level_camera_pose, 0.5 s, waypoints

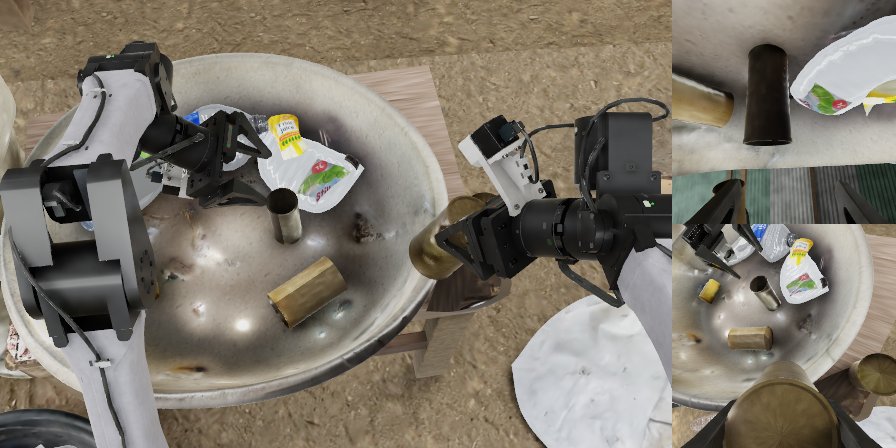R 130 621 317, -59 71 39, 74 28 61, 62. L -117 718 446, 71 71 2, 2 -5 100, 69. Camera 863, -2 89 46, 100 2 0
R533655329441571539574528561062 L471680362571571502502495600069

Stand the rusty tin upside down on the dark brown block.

R547659330463582543581506558021 L471683358570571497502503600068
